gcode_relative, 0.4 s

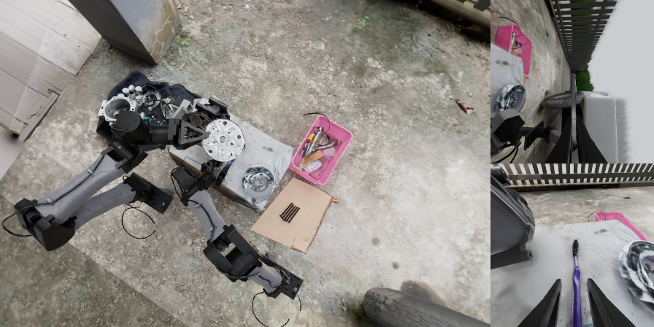R 274 90 302, 87 -14 -47, -15 -99 2, 39. L 285 142 547, 53 -85 -5, 3 -4 100, 7. Camera 188 -55 1119, 15 9 -98, 52 -86 0

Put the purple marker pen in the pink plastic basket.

T1 G91 G1 X0.8 Y-3.5 Z-38.4 A-0.2 B0.1 C-0.6 S32.4
T2 G91 G1 X0.0 Y0.0 Z0.0 A0.0 B0.0 C0.0 S0.0
